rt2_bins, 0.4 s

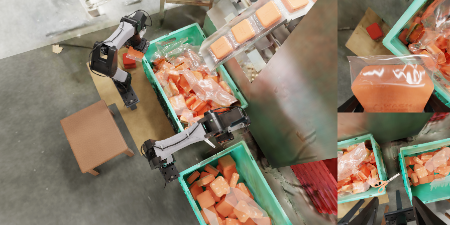R 278 -262 619, 36 -8 -93, -24 -97 -1, 58. L 158 368 434, 2 6 -100, 66 -75 -4, 88. Camera -36 -352 1662, 13 25 -96, 88 -48 0

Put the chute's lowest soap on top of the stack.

0 127 130 117 132 138 110 97 119 162 122 125 133 143 126
